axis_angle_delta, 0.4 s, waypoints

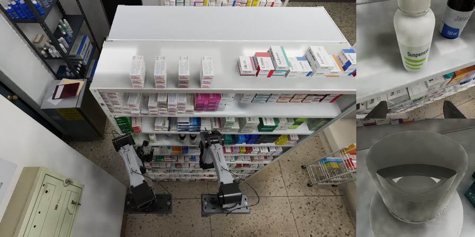R 446 -178 39, 87 -30 -40, -34 -94 -2, 47. L 366 238 38, 80 -27 -54, -32 -95 0, 64. Camera -89 45 1226, 51 0 -86, 0 -100 1

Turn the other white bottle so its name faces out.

right position: -0.5 3.4 0.8; rotation: -0.01 0.05 1.00 38.0; gripper: 4.0
left position: 0.0 0.0 0.0; rotation: 0.17 0.62 0.77 0.2; gripper: 6.4
